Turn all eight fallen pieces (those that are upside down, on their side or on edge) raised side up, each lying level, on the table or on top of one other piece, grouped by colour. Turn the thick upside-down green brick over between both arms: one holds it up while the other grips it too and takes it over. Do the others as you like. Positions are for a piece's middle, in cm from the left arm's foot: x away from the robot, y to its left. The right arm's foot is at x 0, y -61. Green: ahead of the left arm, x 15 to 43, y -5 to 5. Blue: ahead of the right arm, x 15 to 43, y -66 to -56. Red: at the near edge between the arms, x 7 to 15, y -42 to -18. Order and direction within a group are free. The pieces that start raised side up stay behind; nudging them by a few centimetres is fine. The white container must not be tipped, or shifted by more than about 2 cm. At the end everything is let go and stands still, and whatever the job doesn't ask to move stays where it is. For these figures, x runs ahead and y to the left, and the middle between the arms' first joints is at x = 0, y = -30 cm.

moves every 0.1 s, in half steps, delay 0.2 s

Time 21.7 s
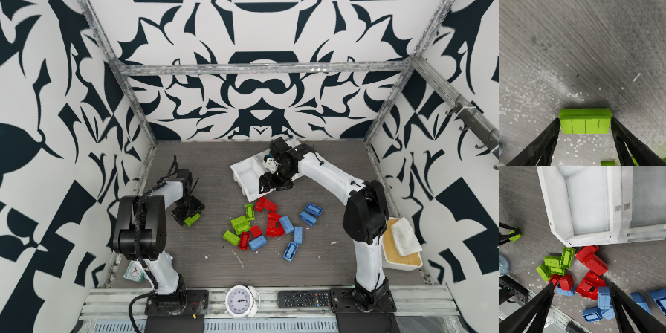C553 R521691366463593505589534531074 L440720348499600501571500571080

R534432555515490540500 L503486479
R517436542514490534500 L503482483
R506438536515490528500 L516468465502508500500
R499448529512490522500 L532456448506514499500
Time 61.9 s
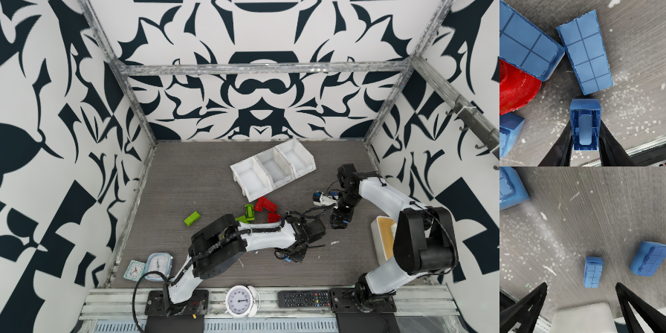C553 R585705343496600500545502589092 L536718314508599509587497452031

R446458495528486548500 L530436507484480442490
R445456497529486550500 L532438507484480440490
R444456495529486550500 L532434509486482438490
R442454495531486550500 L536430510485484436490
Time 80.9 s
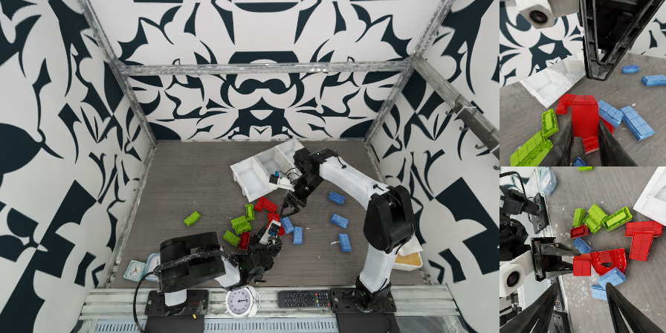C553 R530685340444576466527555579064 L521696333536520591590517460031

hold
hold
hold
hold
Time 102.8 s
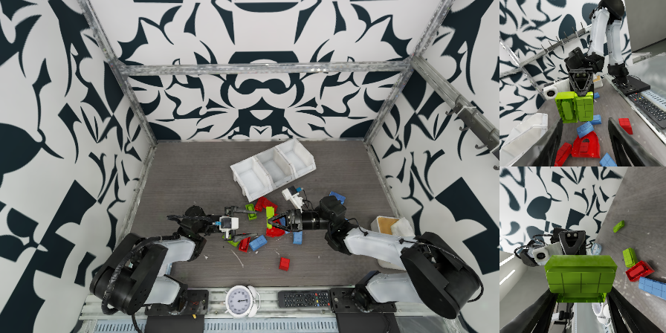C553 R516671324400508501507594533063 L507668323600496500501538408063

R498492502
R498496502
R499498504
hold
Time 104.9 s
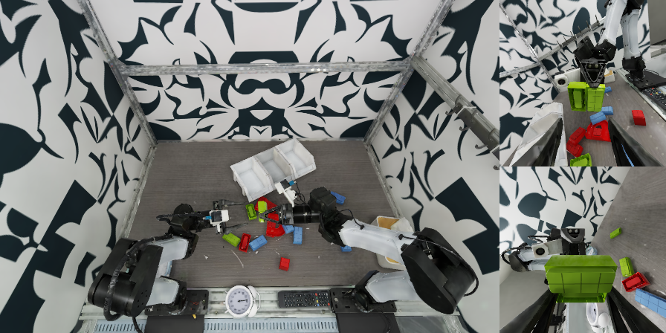C553 R510670329401517503517591539063 L496667331599495516516540410063

R481580507485508444490 L442508516492474499500
R483578505485508444490 L444510515490472500500
R486576502485508444490 L444512515488472500500
R488574502486508441490 L442514518488470498500
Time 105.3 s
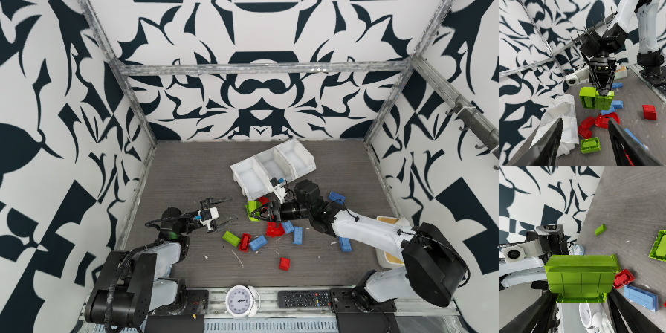C553 R505676332408538506538586535063 L487667335595495530530540413063

R488570502487508443490 L441516522488468498500
R490570502487508443490 L441520522488468498500
R494570501487510443490 L441518522488468498500
R496570499486510441490 L441516522489466498500
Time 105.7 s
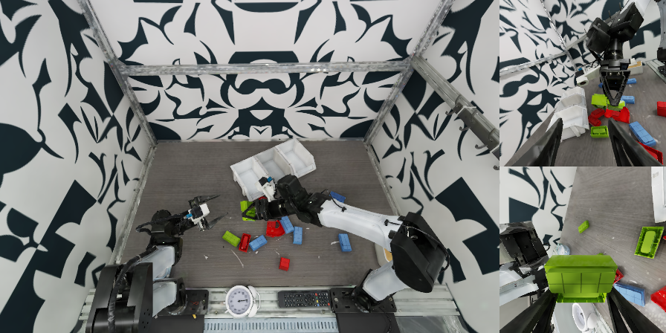C553 R500682335420559508558576530063 L478666339589495545543539419063

R498568498486508441490 L441518522489466498500
R498566498486508441490 L441518522489466498500
R501566496486510441490 L439518524489466498500
R505566493486510441490 L439518524491466497500
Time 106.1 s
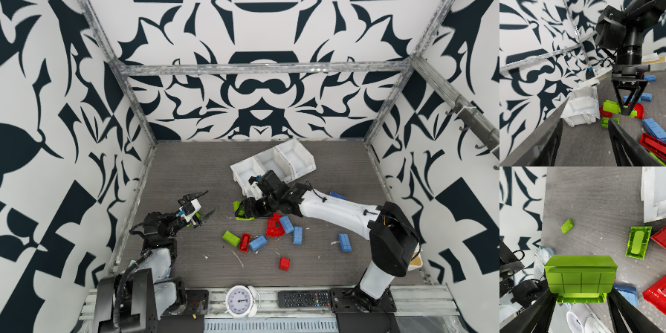C553 R494687339436576508575561525063 L468666344580496560557537426063

R509566490484510442490 L439516524493466497500
R511564490484512440490 L439512524494466499500
R512564490484512440490 L439512524494464499500
R516566485484512438490 L437510525494466499500
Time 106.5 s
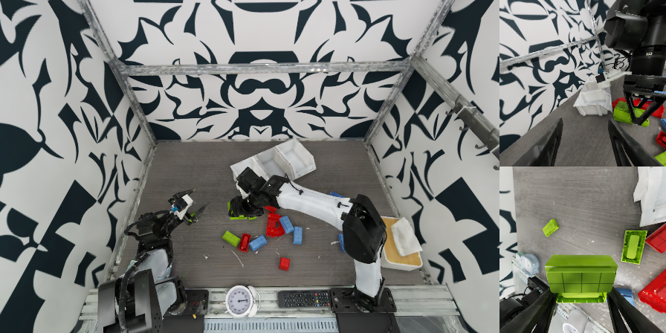C553 R489693342454589508588543522063 L459667349569497573569534436063

R523564482484512440490 L438506527498466500500
R533554476486510450490 L453502520500476500500
R540548473487510456490 L459498519500482502500
R540542473488510462490 L462494516502486502500
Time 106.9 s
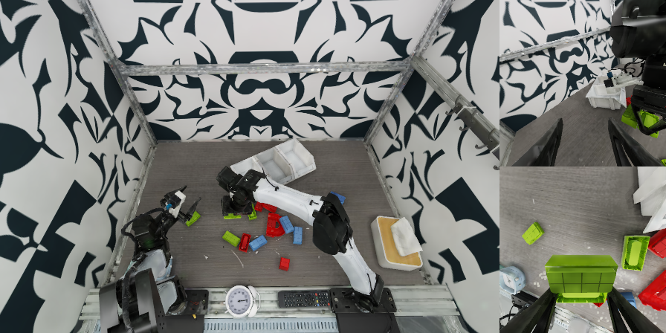C553 R484699345473596507595525518063 L450669352556500583579531447063

R529540477488508467490 L462490516505486503500
R526542475489506469490 L470494513502488502500
R528542473489506471490 L475492510505492503500
R530540473490504475490 L475488510507494503500
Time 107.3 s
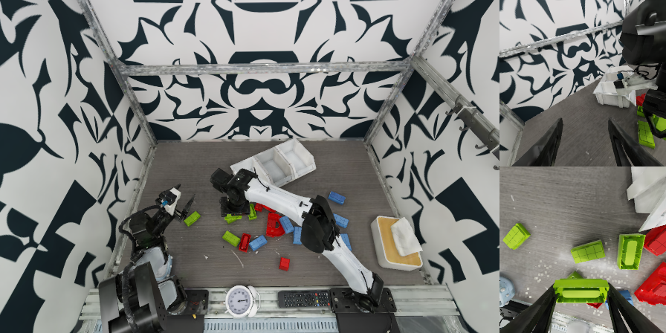C553 R484702345483598506598515515063 L445670355550501587583529452063

R530538473490504477490 L475490510505496503500
R526536475490504479490 L479486508507496505500
R522540476490504479490 L483482505509498505500
R522536476491504481490 L490486502507500505500
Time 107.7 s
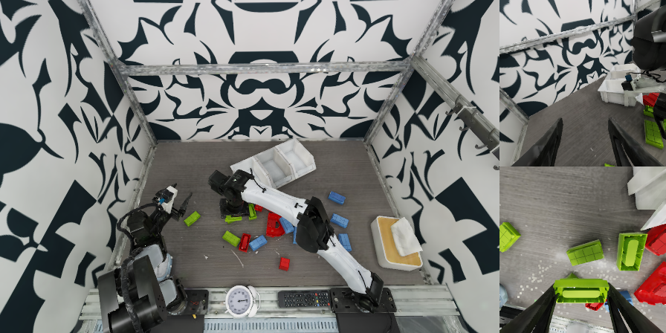C553 R485705345488599505598511514063 L441671357546502589585528456063

R524530476491504481490 L494488499507502505500
R524522474493504483490 L500486498507502505500
R524522476493504483490 L499488496507504505500
R524524476493504483490 L501488496507504505500
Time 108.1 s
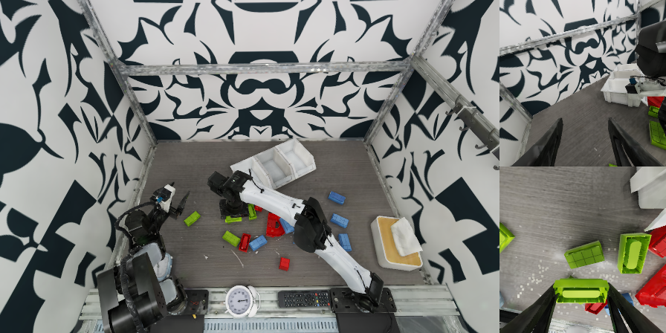C553 R485707345489599504599510514063 L439670358544502590586528457063

R524522476491504483490 L501488496507504505500
R521522478493502485490 L502488498507502503500
R515516483494502489490 L502490498507502503500
R509506492 L502494498
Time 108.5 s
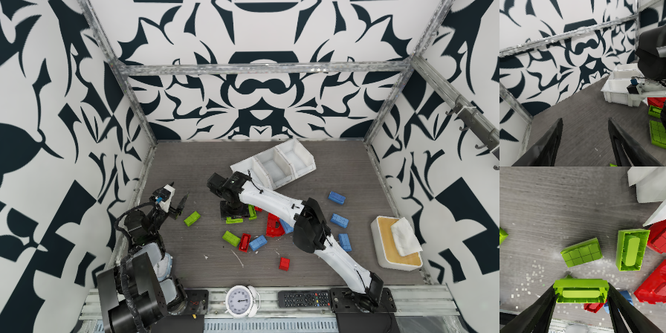C553 R486708344493600503599506513063 L439670357545501589585530457063

R506500497
hold
L500504500
L498506500
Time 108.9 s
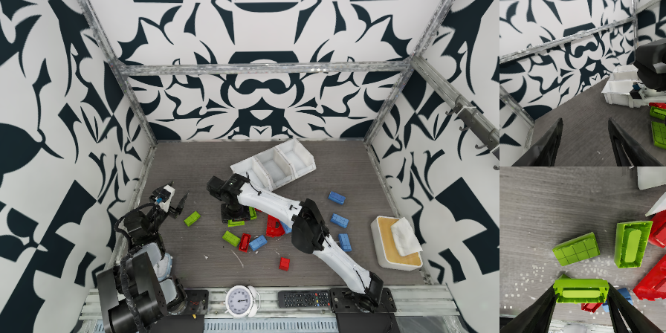C553 R487710342497600501599503512063 L439668357546499589584533457063

L498506500
L500504500
hold
hold
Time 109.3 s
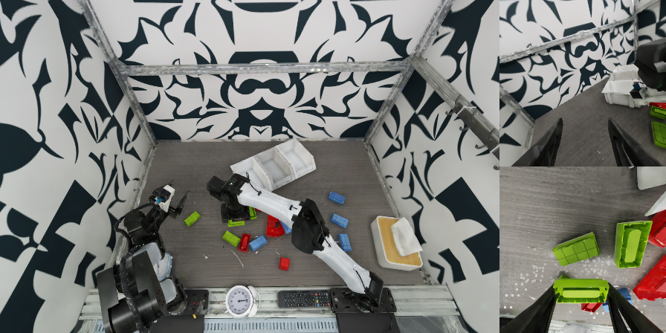C553 R487710342497600501599503512063 L439668357546499589584532457063

R500488502
R502476500
R504460499
R506452497
R513452492501498504490
R518452489500498510490
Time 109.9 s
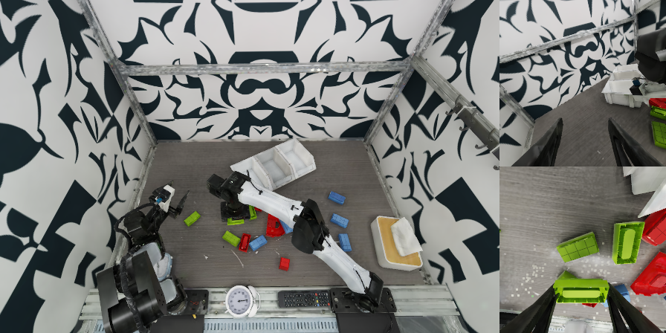C553 R487706342496600502599504512063 L439668357546499589584532457063

R524450486502496524490
R512426490508494545490
R498410498515492564490 L509502494498504498500
R485408509516490574490 L520502488498508500500
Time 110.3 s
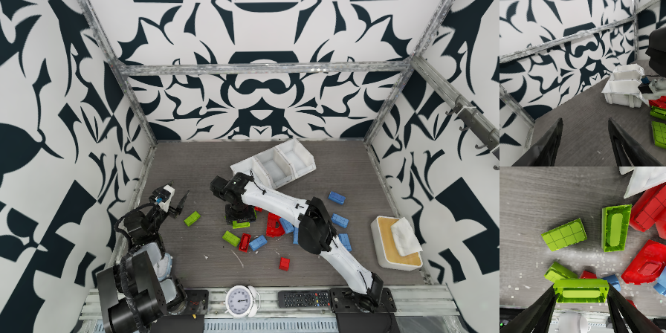C553 R494705337498600498599502512063 L439668357546499589584532457063

R479420510517488576490 L547502476500520500500
R477430506516486574490 L571506464500530500500
R478434502516486572490 L588510455500540500500
R476428500516484570490 L593506452502546500500
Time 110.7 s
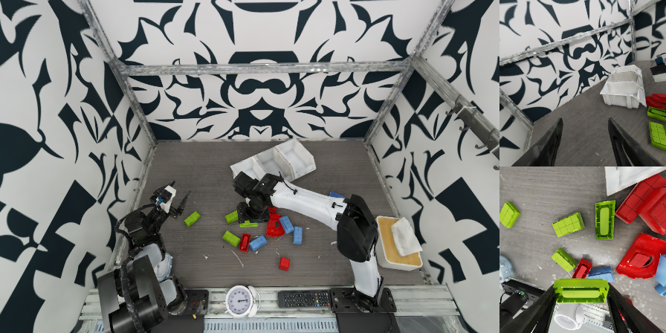C553 R500696335473596502596526513063 L442668356549499587582533454063

R470430505516486560490 L573502462502538500500
R474428504516486560490 L572500460502540500500
R480430499516486562490 L578498455502540500500
R486436498515486554490 L570500458502536500500
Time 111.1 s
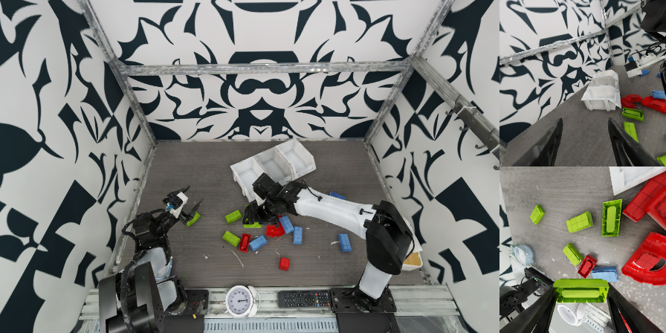C553 R503692333452587504587547517063 L455669351565498576572533439063

R486426500518486558490 L572500456502538500500
R484420499520484561490 L574500457504540499500
R489428498517486554490 L566502461502536500500
R489424496520486558490 L568506458500538500500
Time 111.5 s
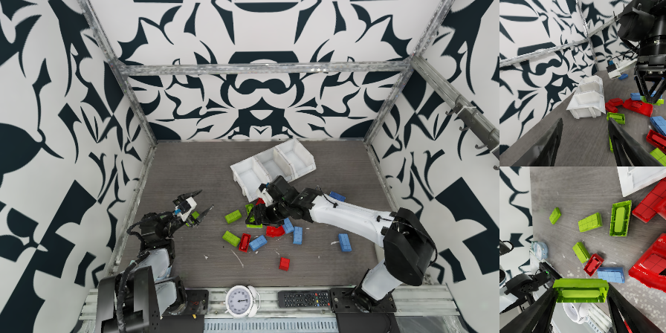C553 R505690332436577505576562519063 L466668345578497563560535428063

R489420496520484561490 L570504456500538500500
R493426493519486554490 L562506461500534500500
R495420495520486558490 L565504463500536500500
R495414493520486561490 L569502462502538500500
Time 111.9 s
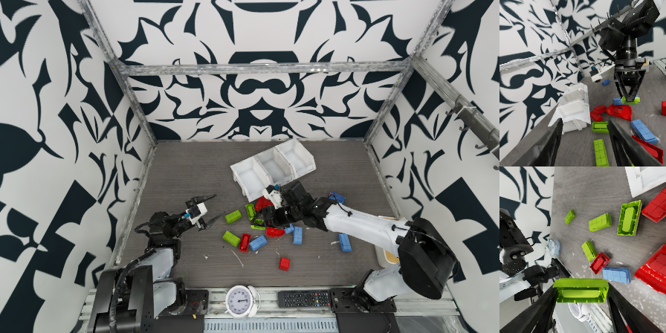C553 R508687330423564505563575522063 L477668339588496546544536418063

R499422492517486556490 L561500465502534500500
R500416490520486558490 L561492467506534499500
R500410488522484559490 L564486469508534499500
R502416488521486555490 L560488472508534499500
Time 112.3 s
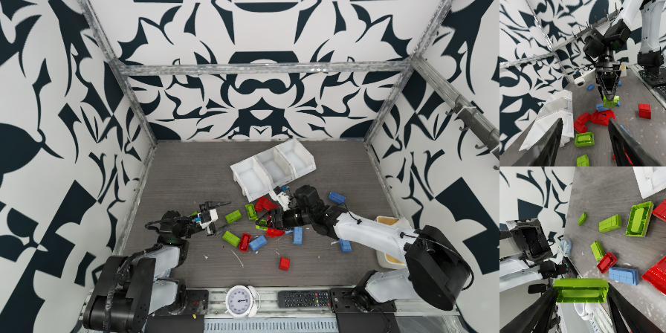C553 R511684328412548505548584525063 L488670333595497530529535411063

R502416488523486553490 L553490475506528499500
R502418488522486549490 L543490481506522499500
R506420487522486545490 L541490481506520499500
R506424487523488541490 L536492488504516499500
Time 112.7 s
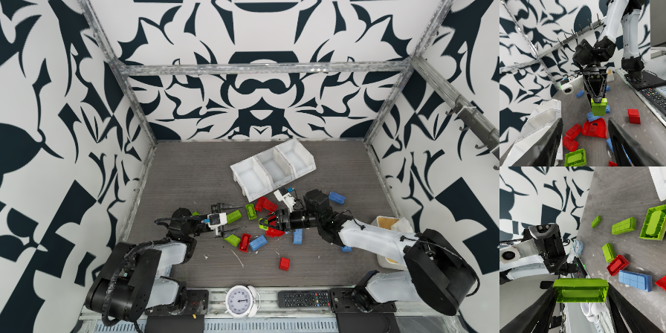C553 R513681327405531504531591527063 L497669328599496514514537408063

R504428489522488537490 L529494491504512499500
R502438489521490529490 L520496497504508499500
R504442489520492525490 L518496499504506499500
R508450488518492521490 L518496501504506499500
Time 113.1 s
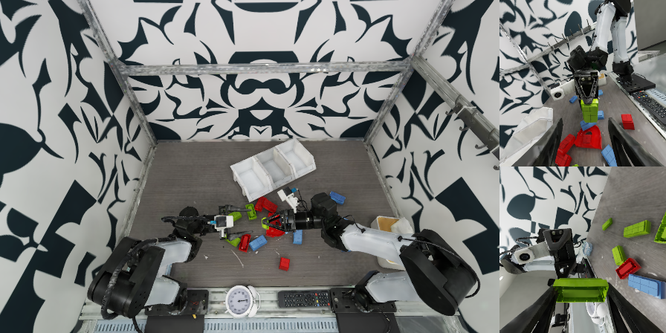C553 R514677326402519503519594529063 L502669325600496505506537407063

R512452486516492522490 L520494499506506499500
R514450488518492521490 L520494501506504499500
R514448486518492521490 L520494501506504499500
R510450486519492519490 L515494506
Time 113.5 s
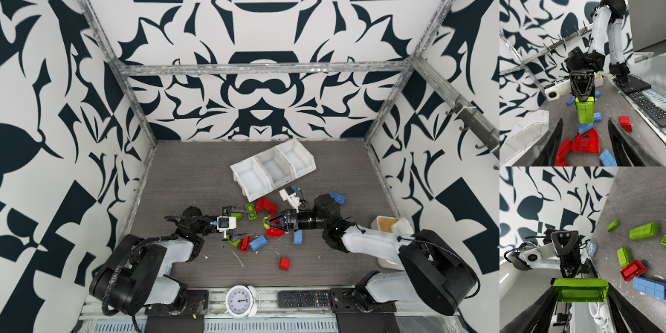C553 R515675325401514503514594530063 L505669323600496501503537407063

R506454489519494515490 L510496509
R502460489516494513490 L506496511
R503464491516494512490 L506498509
R503466491516494512490 L506498509
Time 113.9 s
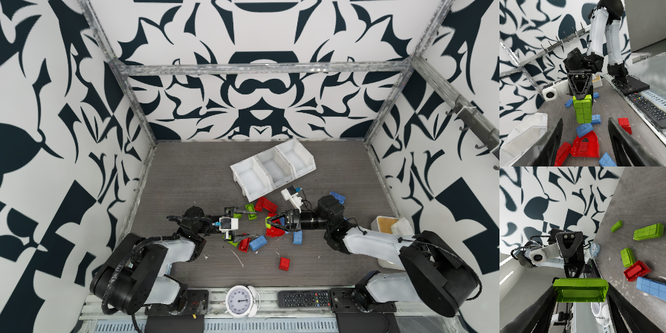C553 R516673325401510502510595531063 L506668322600496499501538407063

R503468491516494512490 L506496509
R503470493514496510490 L505496507
R503478495512498508490 L503498506
R502488498507500505490 L502502502
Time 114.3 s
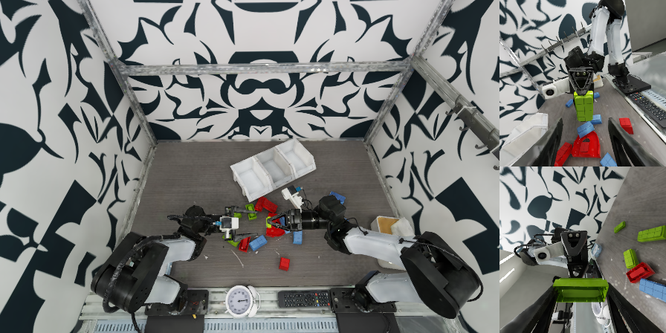C553 R516671324400507501507594534063 L507668323600496500501539408063

hold
hold
hold
hold
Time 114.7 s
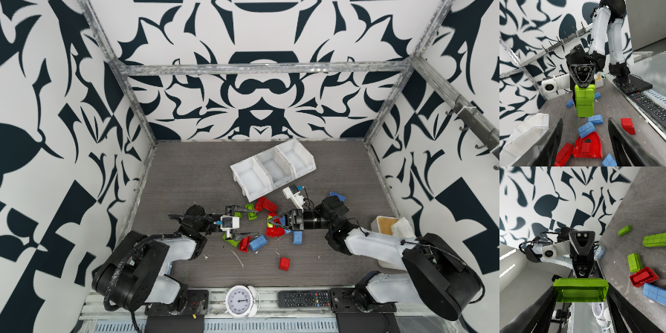C553 R516668324400504500504592539063 L507668324600496500502539408063

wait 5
L510496498
L518494497499502496500
L532494499499502494500
L541494501499502492500
